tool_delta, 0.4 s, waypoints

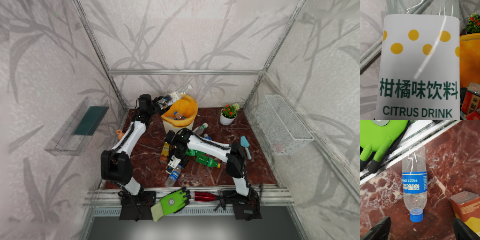R -19 764 281, -22 94 -25, -86 -7 50, 75. L -68 542 597, 62 20 76, 56 56 -61, 50. Camera 888, 1 77 64, 100 -1 0

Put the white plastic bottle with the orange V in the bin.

R494487514509502501499 L516490500502505502495
